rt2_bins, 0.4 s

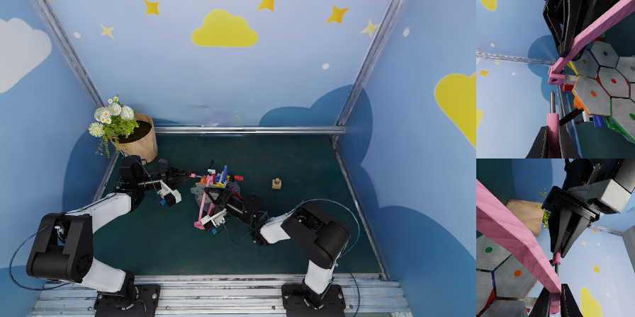R 292 47 206, 52 85 9, -25 5 97, 8. L 347 123 221, 31 -94 -13, -22 6 -97, 12. Camera -122 -54 889, 63 0 -77, 0 -100 0

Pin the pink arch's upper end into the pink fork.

0 128 128 128 128 128 128 255 128 123 126 128 129 128 255
